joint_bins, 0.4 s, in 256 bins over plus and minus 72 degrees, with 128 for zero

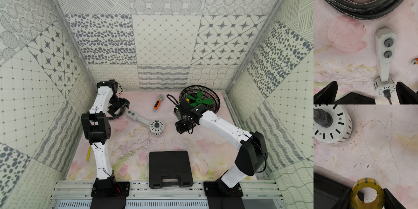R joints 36 95 81 -59 1 8, 298 -93 142, 22 15 -97, 46 -89 -3, 47. L joints 2 124 119 -84 12 -48, 425 285 134, 2 -21 -98, 77 -63 15, 92. Camera -109 61 875, 63 -1 -78, 0 -100 1

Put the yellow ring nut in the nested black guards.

117 135 136 126 129 130 97 128 128 128 128 128 128 255
